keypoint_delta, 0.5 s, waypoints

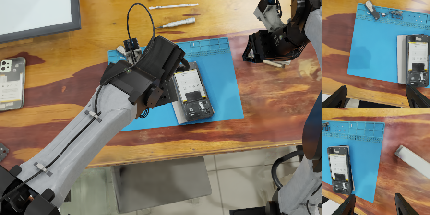R 196 732 413, -38 91 16, 91 34 23, 60. L -83 697 304, -13 91 39, 97 2 26, 89. Camera 845, -5 93 36, 100 6 0

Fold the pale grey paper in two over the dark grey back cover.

R500500500496498499504501501 L497495499510499500500502501
